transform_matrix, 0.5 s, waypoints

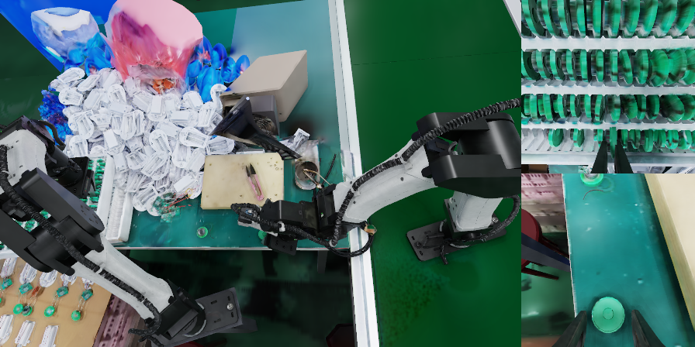R 133 93 14, 29 55 -78, 88 -47 0, 41. L 354 488 97, 2 11 -99, 98 -21 -1, 7. Camera -105 58 755, 48 1 -88, -27 -95 -15
right matrix: 0.369 0.882 0.294 0.133 0.690 -0.471 0.549 0.093 0.623 0.000 -0.782 0.014; gripper: 0.041
left matrix: 0.213 0.977 0.015 0.354 0.971 -0.213 0.105 0.488 0.106 -0.008 -0.994 0.097; gripper: 0.007

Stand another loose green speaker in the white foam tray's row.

right matrix: 0.370 0.876 0.310 0.135 0.679 -0.482 0.554 0.099 0.635 0.005 -0.773 0.018; gripper: 0.042
left matrix: 0.213 0.977 0.015 0.353 0.971 -0.213 0.105 0.487 0.106 -0.008 -0.994 0.097; gripper: 0.002
